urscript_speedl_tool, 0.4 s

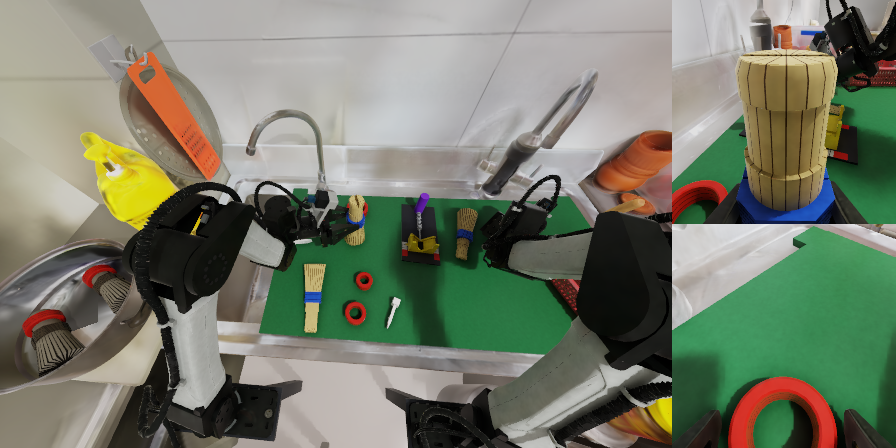R 479 533 324, 67 51 53, 62 0 -79, 74. L 27 462 324, 98 2 20, 20 -1 -98, 47. Camera 556, -3 83 56, 100 3 0

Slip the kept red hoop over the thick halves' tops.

speedl(in_tool([0.001, 0.000, 0.000, 0.00, 0.00, 0.00]), a=5) # right
rq_move(64) # right
speedl(in_tool([0.000, 0.000, 0.000, 0.00, 0.00, 0.00]), a=5) # left
rq_move(255) # left
